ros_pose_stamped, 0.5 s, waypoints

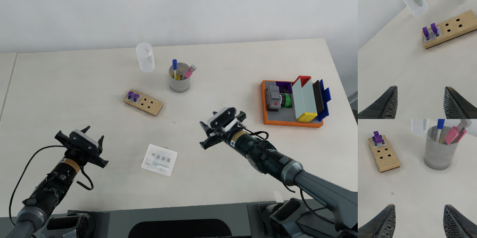R 296 -113 162, 70 46 -55, 57 -82 4, 50. L 269 259 149, 83 -22 -51, -49 -72 -49, 49. Camera 10 -5 860, 39 -1 -92, -5 -100 -1
right_pose: {position: {x: 0.2956, y: -0.1127, z: 0.1622}, orientation: {x: -0.838, y: -0.273, z: -0.456, w: 0.125}}
right_gripper: {position: 0.0495}
left_pose: {position: {x: 0.2687, y: 0.2591, z: 0.1493}, orientation: {x: -0.789, y: 0.362, z: -0.489, w: 0.084}}
left_gripper: {position: 0.0485}

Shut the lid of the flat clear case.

right_pose: {position: {x: 0.2968, y: -0.1145, z: 0.1621}, orientation: {x: -0.838, y: -0.272, z: -0.457, w: 0.122}}
right_gripper: {position: 0.0505}
left_pose: {position: {x: 0.2698, y: 0.2594, z: 0.1512}, orientation: {x: -0.790, y: 0.358, z: -0.490, w: 0.084}}
left_gripper: {position: 0.0501}
